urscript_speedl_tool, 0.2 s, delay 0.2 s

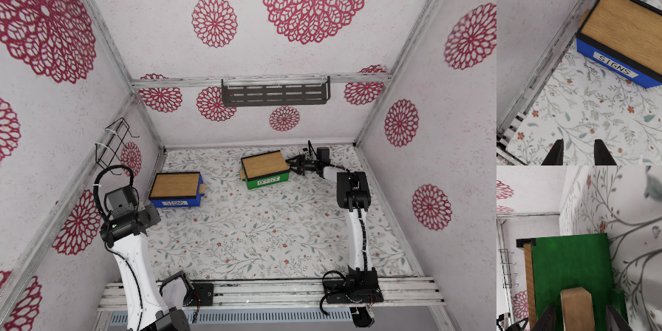R 189 845 701, -92 23 31, 22 97 -7, 42. L -375 659 317, -29 82 49, 86 0 51, 28. Camera 888, -2 77 64, 100 3 0

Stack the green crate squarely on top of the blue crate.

speedl(in_tool([0.002, -0.027, 0.007, 0.16, 0.04, -0.05]), a=5) # right
rq_move(176) # right
speedl(in_tool([0.000, 0.000, 0.000, 0.00, 0.00, 0.00]), a=5) # left
rq_move(179) # left
